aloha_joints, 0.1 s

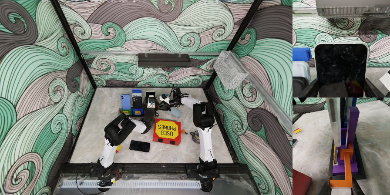R joints 13 136 101 -39 -66 -62, 442 -50 85, -8 92 -39, 99 2 -16, 29. L joints -46 119 58 68 -47 6, 440 25 200, 100 2 9, 2 -100 0, 71. Camera -120 60 894, 64 0 -77, 0 -100 1
[-0.796, 2.073, 1.014, 1.188, -0.819, 0.102, 0.76, 0.220, 2.377, 1.768, -0.680, -1.146, -1.079, 0.31]

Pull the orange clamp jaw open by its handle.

[-0.796, 2.073, 1.014, 1.188, -0.819, 0.102, 0.32, 0.185, 2.379, 1.768, -0.759, -1.162, -1.143, 0.24]
